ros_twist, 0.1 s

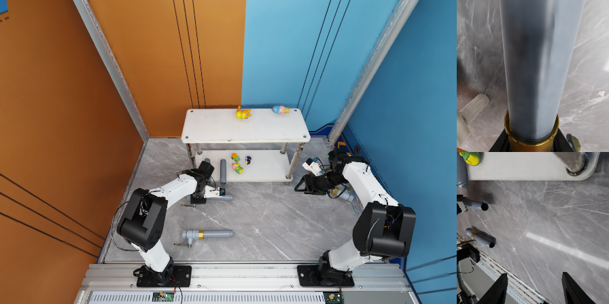R 287 -249 158, 10 57 -82, 12 -82 -56, 59. L 318 198 50, 26 10 -96, -97 -2 -26, 40. Camera -124 53 893, 65 1 -76, 0 -100 -1

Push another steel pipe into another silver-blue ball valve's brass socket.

right_twist: {linear: {x: 0.082, y: -0.108, z: -0.031}, angular: {x: -0.45, y: -0.24, z: 0.30}}
right_gripper: {position: 0.059}
left_twist: {linear: {x: -0.013, y: 0.004, z: -0.046}, angular: {x: 0.01, y: 0.12, z: -0.03}}
left_gripper: {position: 0.000}
